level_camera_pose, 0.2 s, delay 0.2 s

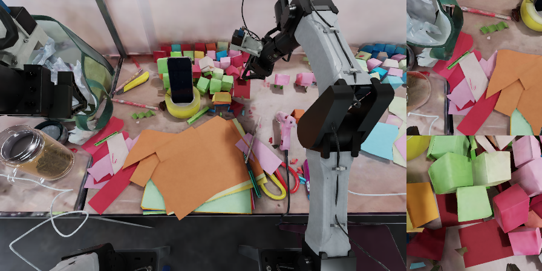R 146 449 478, -44 86 25, 34 -10 94, 48. L -256 268 206, 0 90 44, 100 1 0, 92. Camera 571, 1 88 47, 100 -1 0
R537612370456586525534490594048 L436567301500590544600501500092

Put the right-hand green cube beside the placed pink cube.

R534615370452585522529491595047
